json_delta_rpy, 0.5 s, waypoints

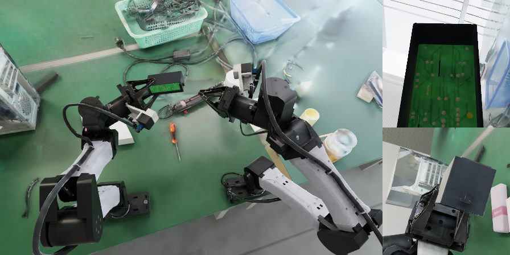R 175 -66 344, 63 75 -18, 15 -34 -93, 15. L 260 63 292, 41 -90 13, -15 -21 -97, 41. Camera -197 41 865, 47 -10 -88, -16 -99 2

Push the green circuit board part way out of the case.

{"right": {"position": {"x": 19.2, "y": 65.5, "z": -12.9}, "rotation": {"roll": 5.6, "pitch": 4.3, "yaw": -8.6}, "grip": 0.09}, "left": {"position": {"x": 20.3, "y": -17.2, "z": 32.5}, "rotation": {"roll": -2.5, "pitch": -11.2, "yaw": -0.6}, "grip": 0.30}}
